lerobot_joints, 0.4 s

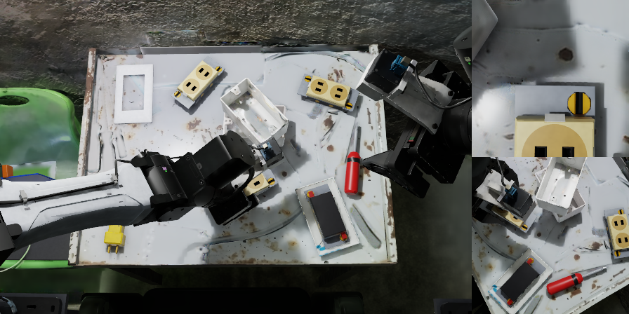R joints 40 76 86 -67 -12 -18, 220 -169 936, 27 51 -82, 88 -47 0, 95. L joints -60 111 64 -13 0 0, 220 9 676, 24 -44 -87, -88 -48 0, 58. Camera -1 -8 1504, 31 4 -95, 1 -100 -3
{"right_j1.pos": 40.5, "right_j2.pos": 75.6, "right_j3.pos": 85.7, "right_j4.pos": -66.8, "right_j5.pos": -11.9, "right_j6.pos": -18.2, "right_grip.pos": 100, "left_j1.pos": -60.4, "left_j2.pos": 111.2, "left_j3.pos": 64.5, "left_j4.pos": -13.2, "left_j5.pos": 0.5, "left_j6.pos": 0.3, "left_grip.pos": 61}

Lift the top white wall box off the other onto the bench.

{"right_j1.pos": 40.5, "right_j2.pos": 75.6, "right_j3.pos": 85.7, "right_j4.pos": -66.8, "right_j5.pos": -11.9, "right_j6.pos": -18.2, "right_grip.pos": 100, "left_j1.pos": -59.9, "left_j2.pos": 104.7, "left_j3.pos": 67.8, "left_j4.pos": -22.9, "left_j5.pos": 0.8, "left_j6.pos": 0.7, "left_grip.pos": 62}
